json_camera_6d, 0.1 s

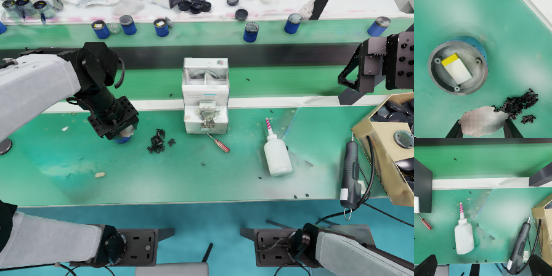R 272 -98 310, -1 -8 100, 100 1 1, 95. L -225 -20 535, 0 40 92, 77 -58 25, 41. Camera 558, 0 -40 -92
{"right": {"position": [0.272, -0.098, 0.310], "rotation": [0.007, -0.997, -0.076, 1.000, 0.006, 0.006], "gripper": 0.095}, "left": {"position": [-0.225, -0.020, 0.535], "rotation": [-0.635, -0.708, 0.308, 0.772, -0.584, 0.251], "gripper": 0.041}}

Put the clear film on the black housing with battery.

{"right": {"position": [0.271, -0.098, 0.310], "rotation": [0.007, -0.997, -0.076, 1.000, 0.006, 0.007], "gripper": 0.095}, "left": {"position": [-0.252, -0.036, 0.535], "rotation": [-0.726, -0.627, 0.281, 0.687, -0.668, 0.286], "gripper": 0.035}}
